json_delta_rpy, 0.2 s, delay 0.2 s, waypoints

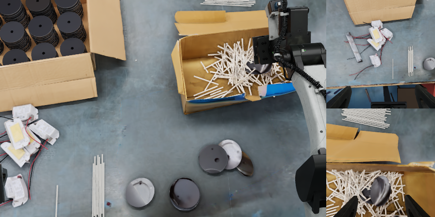R 617 -284 127, 57 2 -82, 11 -99 5, 68. L 268 355 311, 44 -1 -90, 1 -100 2, 94. Camera 119 14 1071, 33 -1 -94, -4 -100 0

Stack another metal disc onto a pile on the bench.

{"right": {"position": {"x": -99.1, "y": 45.7, "z": 51.2}, "rotation": {"roll": -1.1, "pitch": 9.1, "yaw": 5.6}, "grip": 1.00}, "left": {"position": {"x": -0.1, "y": -0.1, "z": 0.2}}}
